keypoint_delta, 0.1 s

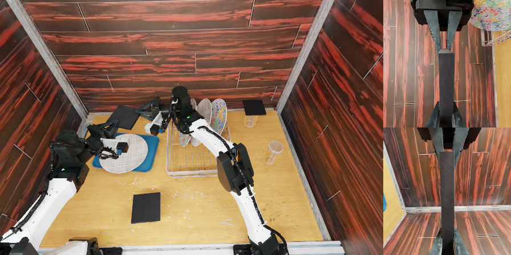R -220 571 556, -100 0 -3, 0 -100 2, 12. L -295 570 495, 47 7 88, -2 100 -6, 12. Camera 898, -2 77 64, 100 2 0

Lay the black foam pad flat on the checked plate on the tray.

R500500500500524501499475499 L502500499501486501501510499
